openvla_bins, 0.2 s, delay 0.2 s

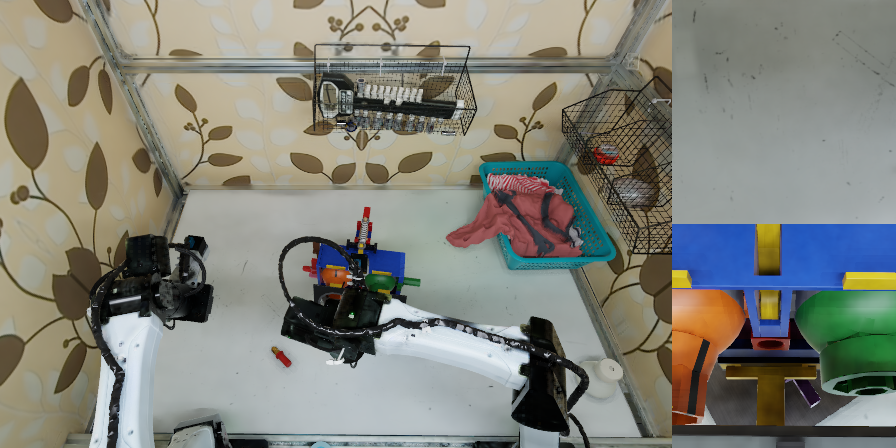R 42 158 758, 14 -10 98, 99 10 -13, 8. L -264 150 760, 8 20 98, 99 11 -11, 27. Camera 893, -2 -63 -78

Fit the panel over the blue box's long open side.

129 128 128 128 129 127 0 128 128 128 128 128 128 76
